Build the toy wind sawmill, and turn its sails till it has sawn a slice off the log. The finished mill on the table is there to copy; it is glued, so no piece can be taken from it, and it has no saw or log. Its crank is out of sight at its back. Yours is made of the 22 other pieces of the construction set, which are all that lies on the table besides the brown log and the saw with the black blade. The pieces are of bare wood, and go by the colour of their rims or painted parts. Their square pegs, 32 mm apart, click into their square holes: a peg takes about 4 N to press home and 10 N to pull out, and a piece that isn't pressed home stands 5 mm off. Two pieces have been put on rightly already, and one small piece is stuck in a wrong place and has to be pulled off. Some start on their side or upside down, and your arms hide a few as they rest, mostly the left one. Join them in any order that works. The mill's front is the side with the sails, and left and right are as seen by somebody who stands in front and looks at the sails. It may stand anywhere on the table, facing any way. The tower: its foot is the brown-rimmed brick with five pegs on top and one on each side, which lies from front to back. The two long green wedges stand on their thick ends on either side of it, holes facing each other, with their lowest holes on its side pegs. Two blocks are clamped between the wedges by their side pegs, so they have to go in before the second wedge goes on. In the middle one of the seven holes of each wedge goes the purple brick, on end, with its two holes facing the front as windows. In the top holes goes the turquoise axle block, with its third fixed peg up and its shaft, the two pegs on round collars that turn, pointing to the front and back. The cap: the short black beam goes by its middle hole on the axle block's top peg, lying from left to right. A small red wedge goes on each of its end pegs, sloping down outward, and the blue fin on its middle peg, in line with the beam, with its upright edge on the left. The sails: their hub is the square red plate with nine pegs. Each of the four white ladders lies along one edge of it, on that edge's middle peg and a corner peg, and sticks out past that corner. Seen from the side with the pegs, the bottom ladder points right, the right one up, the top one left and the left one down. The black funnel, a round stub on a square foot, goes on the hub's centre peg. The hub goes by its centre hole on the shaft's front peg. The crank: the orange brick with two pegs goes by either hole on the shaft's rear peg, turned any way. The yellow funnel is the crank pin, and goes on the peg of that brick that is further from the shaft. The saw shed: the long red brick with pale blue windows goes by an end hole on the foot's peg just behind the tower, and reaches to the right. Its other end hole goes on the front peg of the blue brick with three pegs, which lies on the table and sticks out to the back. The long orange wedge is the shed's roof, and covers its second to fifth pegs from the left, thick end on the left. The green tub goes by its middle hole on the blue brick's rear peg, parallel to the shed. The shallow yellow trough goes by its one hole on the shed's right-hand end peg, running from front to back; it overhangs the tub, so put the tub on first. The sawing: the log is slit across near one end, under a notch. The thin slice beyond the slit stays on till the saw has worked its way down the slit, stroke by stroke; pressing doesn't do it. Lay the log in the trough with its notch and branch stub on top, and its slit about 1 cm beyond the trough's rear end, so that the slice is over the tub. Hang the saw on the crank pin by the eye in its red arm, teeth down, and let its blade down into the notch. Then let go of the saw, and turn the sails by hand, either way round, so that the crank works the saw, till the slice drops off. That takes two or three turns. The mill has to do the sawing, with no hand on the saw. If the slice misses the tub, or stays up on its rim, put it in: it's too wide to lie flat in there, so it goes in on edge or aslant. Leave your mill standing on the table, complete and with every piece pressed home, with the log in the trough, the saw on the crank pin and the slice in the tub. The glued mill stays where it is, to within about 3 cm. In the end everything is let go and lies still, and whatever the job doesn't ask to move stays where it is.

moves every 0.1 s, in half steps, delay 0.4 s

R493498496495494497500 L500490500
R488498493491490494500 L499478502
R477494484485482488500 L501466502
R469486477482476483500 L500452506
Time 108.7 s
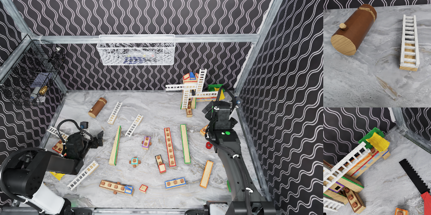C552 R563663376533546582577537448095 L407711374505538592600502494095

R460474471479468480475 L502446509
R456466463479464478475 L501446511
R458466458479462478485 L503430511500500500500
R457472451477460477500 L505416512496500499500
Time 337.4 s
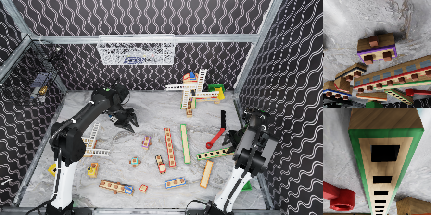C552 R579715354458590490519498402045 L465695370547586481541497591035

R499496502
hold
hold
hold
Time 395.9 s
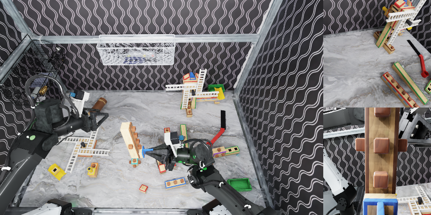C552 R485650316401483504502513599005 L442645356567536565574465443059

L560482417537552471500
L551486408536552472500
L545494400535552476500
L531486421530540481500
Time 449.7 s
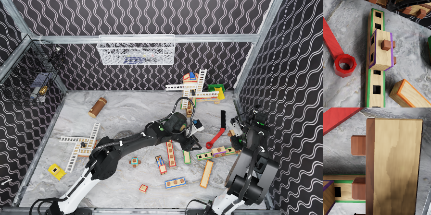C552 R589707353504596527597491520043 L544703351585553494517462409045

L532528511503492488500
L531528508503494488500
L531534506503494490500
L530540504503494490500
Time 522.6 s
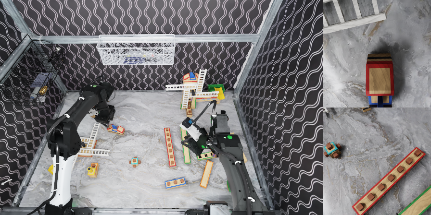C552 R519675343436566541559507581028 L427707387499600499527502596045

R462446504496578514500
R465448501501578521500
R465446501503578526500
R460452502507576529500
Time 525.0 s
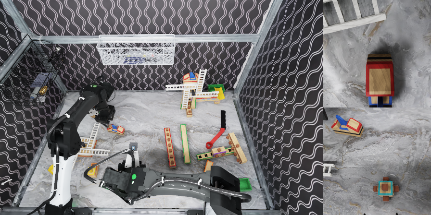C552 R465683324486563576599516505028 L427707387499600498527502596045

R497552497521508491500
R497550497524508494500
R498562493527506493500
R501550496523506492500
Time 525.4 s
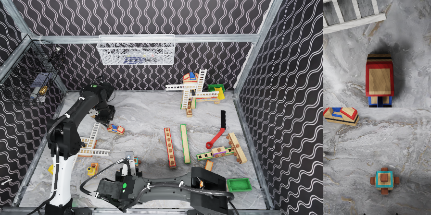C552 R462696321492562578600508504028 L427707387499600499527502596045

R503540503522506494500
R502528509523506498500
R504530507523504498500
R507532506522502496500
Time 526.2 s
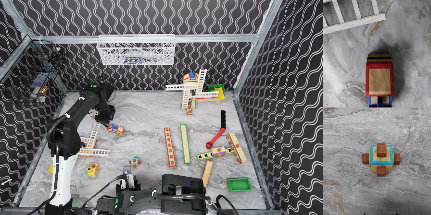C552 R462713316498556583600499503028 L427707387499600499527502596045

R502502532515502498500
R504504532516502496500
R507506535516504496500
R509504529516502494500
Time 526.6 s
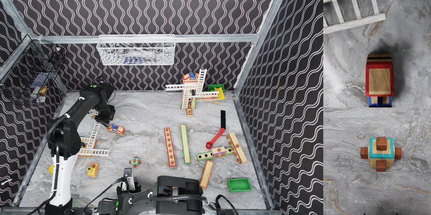C552 R462717316498555584600499503028 L427707387499600499527502596045

R508502523514502493500
R509498521514502493500
R507496519514504495500
R509496519514504495500
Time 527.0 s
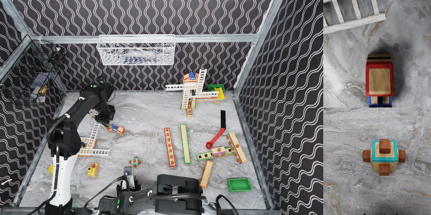C552 R461717318497554584600500503028 L427707387499600499527502596045

R509496519514504495500
R508496517514504495500
R507496512509502496500
R505498505507500498500
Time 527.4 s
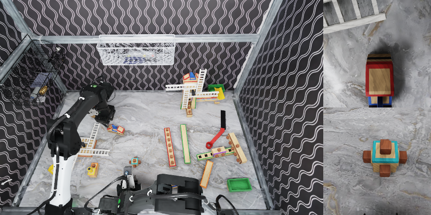C552 R461718318497554584600500504028 L427707387499600499527502596045

R501496502
hold
hold
hold
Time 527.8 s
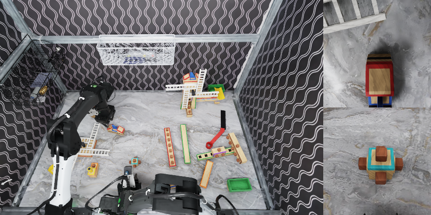C552 R462718320499550587600497502028 L427707387499600499527502596045

hold
R497504505
R497506510
R498510516
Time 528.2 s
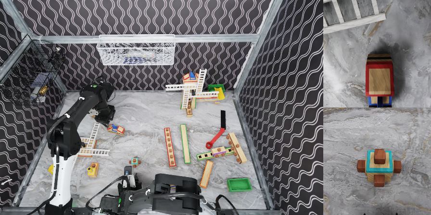C552 R462718321499548588600497502028 L427707387499600499527502596045

R497514518
R497516518498500501500
R498518516
R500520516
R500520516
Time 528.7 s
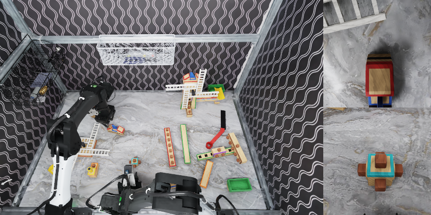C552 R462718323499548588600498502028 L427707387499600499527502596045

R498520516
R494520513
R495522511494498500500
R495522511494496500500
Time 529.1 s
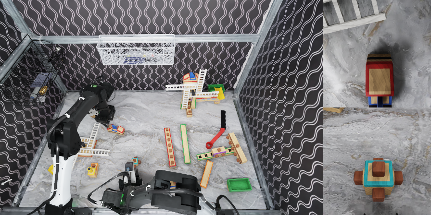C552 R462719326500548588600498501028 L427707387499600499527502596045

R497520505494496500500
R495520505494496500500
R492522506494498500500
R494522507494498500500
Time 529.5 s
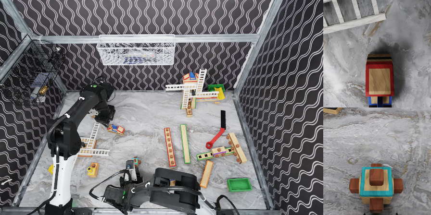C552 R463720329501547588600497501028 L427707387499600499527502596045

R494520507493498502500
R493516504493498502500
R492514500493496502500
R495516497493496502500
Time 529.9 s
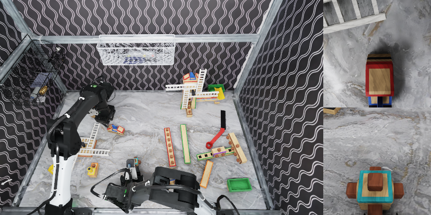C552 R463721330501547588600497501028 L427707387499600499527502596045

R493516494491496502500
R495516495491498502500
R495514495493498502500
R495512497493498502500
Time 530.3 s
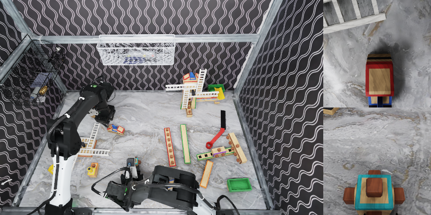C552 R463722332501546589600496501028 L427707387499600499527502596045

R495512497493498502500
R497508497
R497504497
R498502499
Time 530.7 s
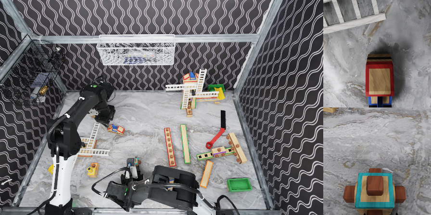C552 R463723332501547588600496501028 L427707387499600499527502596045

hold
hold
R500498500502500501472
R500498500502500499472
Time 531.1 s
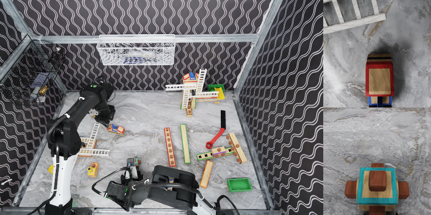C552 R463724331500550587600497502028 L427707387499600499527502596045

R502498501501500498487
R502498501501500498487
R502498501501500498487
hold
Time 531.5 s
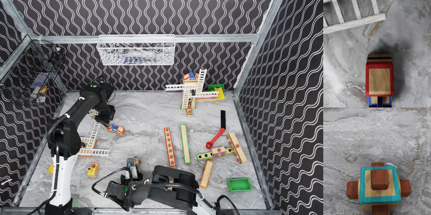C552 R462724331499550587600497502013 L427707387499600499527502596045

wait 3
R500482500
R500464500
R506446510500500492490
R512430518498498485490
R518424532496494476490
R526428540492492467490
R535442540488488460490
R537452539483486454490
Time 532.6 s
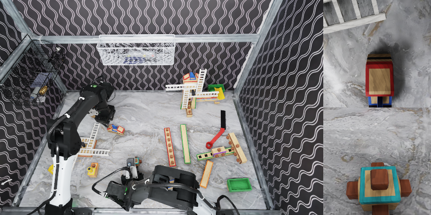C552 R464723332502551586600492502013 L427707387499600499527502596045

R539456533481484454490
R539454533479482453490
R539452531479482455490
R542450530478480457490
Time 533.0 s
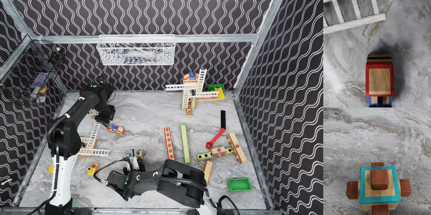C552 R468716337509552585598478503013 L427707387499600499527502596045

R545450526476480458490
R547452525474480458490
R548452523474480460490
R548454521473480462490
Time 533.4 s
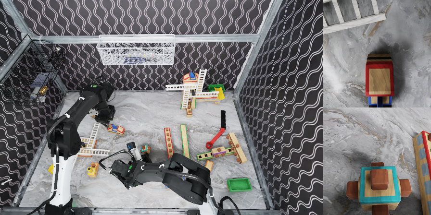C552 R478714344520557580586451513013 L427707387499600499527502596045

R552456516471478463490
R552456516469478463490
R552456514468478465490
R553458512466478466490
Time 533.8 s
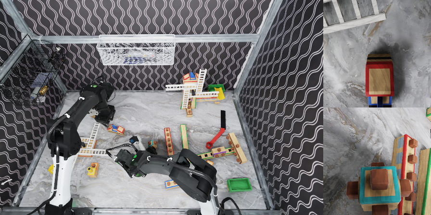C552 R486711348528561575574437524013 L427707387499600499527502596045

R556460507465476468490
R557460503463476469490
R556462500462476471490
R556464500462476473490
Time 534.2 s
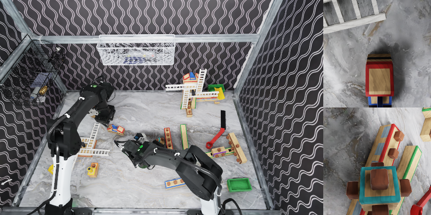C552 R497708351537565566554427542013 L427707387499600499527502596045

R557468497459476475490
R557468495459474477490
R556470490456474478490
R555470488456474480490
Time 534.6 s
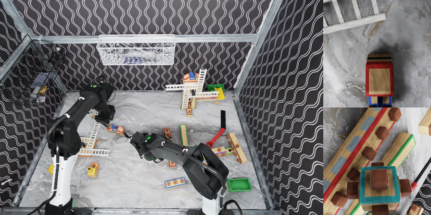C552 R508706352545569557536428559013 L427707387499600499527502596045

R554472485455474482490
R554474483455472484490
R553474479454472486490
R554476477452472487490
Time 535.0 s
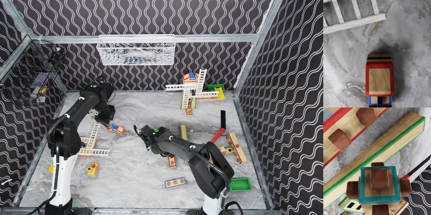C552 R520704352551573546519438576013 L427707387499600499527502596045

R553478473451472489490
R553480471449472490490
R550478468450472495490
R546478467451472497490
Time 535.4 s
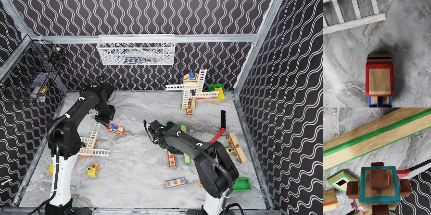C552 R530703350555576535505456590013 L427707387499600499527502596045

R530478473463478500490
R524482473467480501490
R519484474470482502490
R519484476474484503490
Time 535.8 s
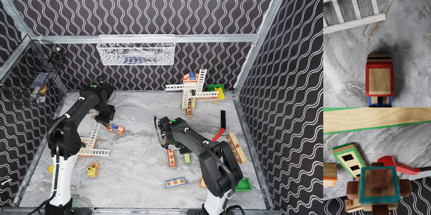C552 R539702348558578523494476597013 L427707387499600499527502596045

R512490478482490506490
R505496483488492505490
R500504484492496506490
R500508484495496505490
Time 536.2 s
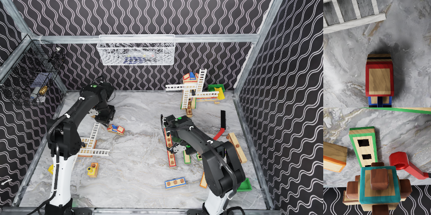C552 R545701345558580514485493599013 L427707387499600499527502596045

R500512485497498505490
R499510489498498506490
R498504491498500508490
R498500493498500506490
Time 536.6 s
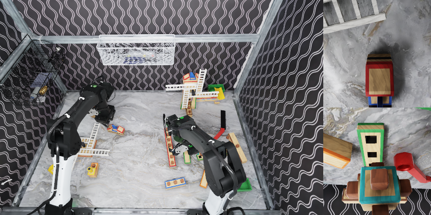C552 R547702344558581512481500598013 L427707387499600499527502596045

R498498491498500506490
R496496491498500506490
R496496491498500506490
R497496489498500506490
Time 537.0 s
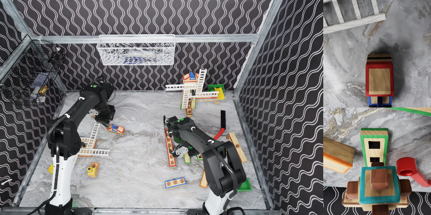C552 R547704344558581511480501598013 L427707387499600499527502596045

R499496489
R498496491
R499496496
hold
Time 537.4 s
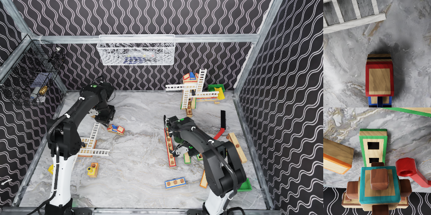C552 R547704344557581511480501598013 L427707387499600499527502596045

hold
hold
hold
R502506499
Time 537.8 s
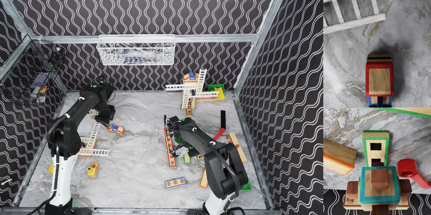C552 R546704343556582511480500598013 L427707387499600499527502596045

R502512499502500499490
R502512499
R502512501
R500510506510500501490
R500512508510500501490
R499512510508500500490
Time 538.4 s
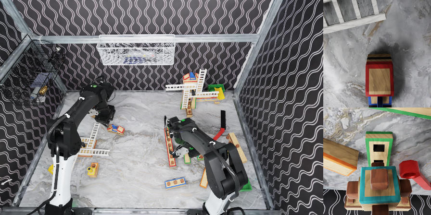C552 R547705342556582510480502598013 L427707387499600499527502596045

R498510514508500500490
R498508514508500500490
R499508510506500500490
R499504510
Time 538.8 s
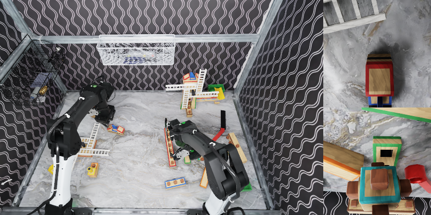C552 R548707340556582510480502598013 L427707387499600499527502596045

R499502510
R499502510
R499502510
R500502508
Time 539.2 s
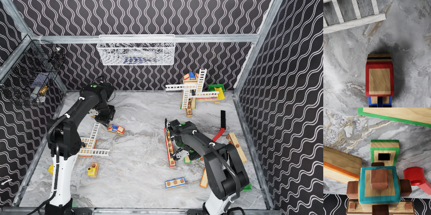C552 R547708341556582511480500598013 L427707387499600499527502596045

R502502507
R503500505
hold
hold
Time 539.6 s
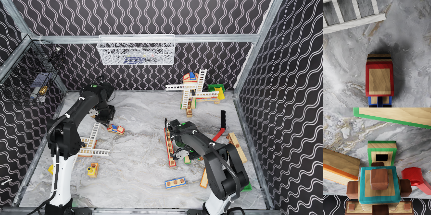C552 R547708341555583512480499598013 L427707387499600499527502596045

hold
hold
hold
R500504500
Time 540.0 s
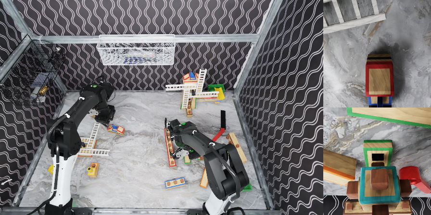C552 R547708342556582513480498598013 L427707387499600499527502596045

R498504499
R498506499
R498506499
R498508499
R499510498
R499510498
R501512498
R501510498
R501510498
R501510498
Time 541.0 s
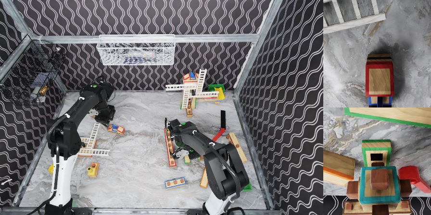C552 R547708342556582514480497598013 L427707387499600499527502596045

R501510498
R501512498
R501512498
R501512498
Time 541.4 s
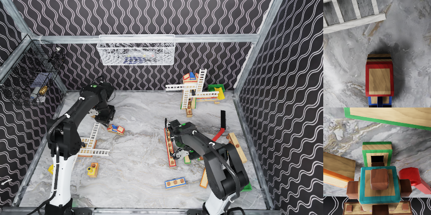C552 R547709342556582514480497598013 L427707387499600499527502596045

R500510500
R500510500
R500510500
R501512498
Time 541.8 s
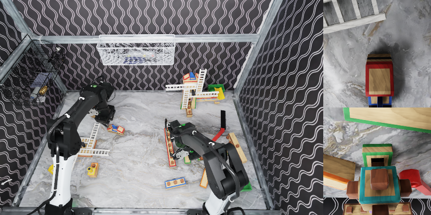C552 R547709342556582514480497598013 L427707387499600499527502596045

R502512499
R502512499
R502512501
R501512498
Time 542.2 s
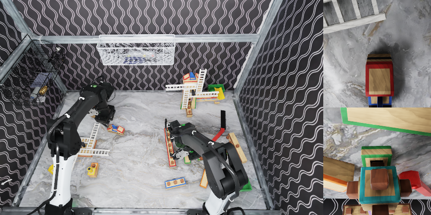C552 R547710342556582514480497598013 L427707387499600499527502596045

R501514498
R501514498
R498510499
R498508499
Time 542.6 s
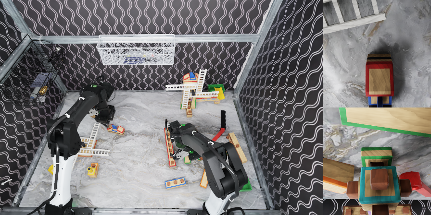C552 R548711342556582514480497598013 L427707387499600499527502596045

R498508499
R498508499
R498506499
R498504499
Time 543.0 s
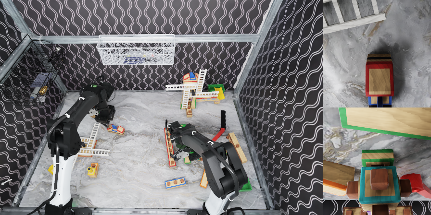C552 R548712342556582514480497598013 L427707387499600499527502596045

R499504498
R498504499
R499504498
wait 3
R499506498498500501490
R497508497
R497510495495500503490
R495512495
R496514493497502505490
R494516492497502505490
R494516490495502505490
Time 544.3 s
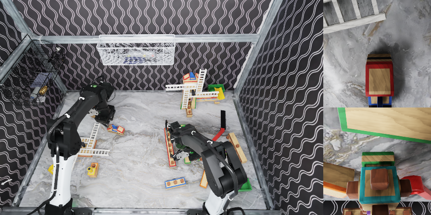C552 R548712342556582513480498598013 L427707387499600499527502596045

R494518490494502507490
R494518490494502507490
R494518490494502507490
R494518490494502507490
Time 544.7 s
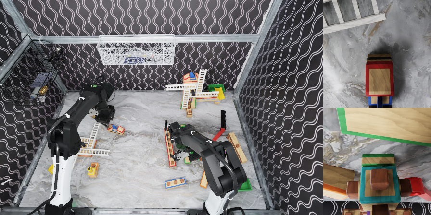C552 R548713342557581513480498598013 L427707387499600499527502596045

R494518490494502507490
R492518490494502507490
R494518490494502507490
R494518490494502507490
R494518490494502507490
R494518490494502507490
R494518490494502507490
R494518490494502507490
R492516490494502507490
R492516490494502507490
R494512492497502505490
R497510495
R499506498498500501490
R499502498
hold
R499504498
R499504498499500502515
R499504498499500502515
R498502499499500502513
R499496502
R499492504
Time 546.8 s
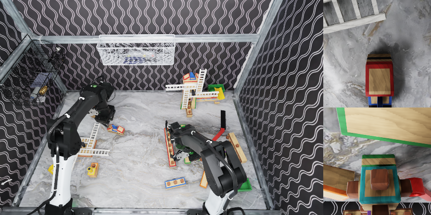C552 R548713342556581513480498598014 L427707387499600499527502596045

R501492504
R498488501
R496482501
R492478500
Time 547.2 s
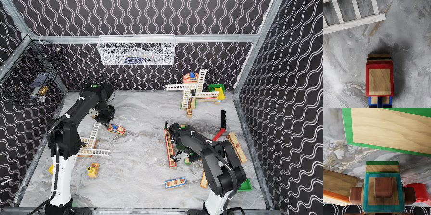C552 R548715341555582512480499598027 L427707387499600499527502596045

R490474499
R488470499
R486470498
R485470496
R486470496
R486470496
R486470496
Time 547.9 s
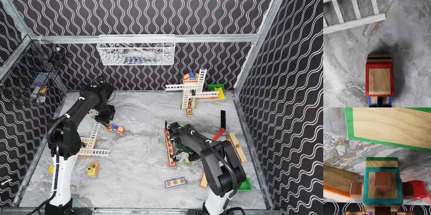C552 R547713341556582511480500598027 L427707387499600499527502596045

R487470494
R488470493502502501500
R481462493
R474456495
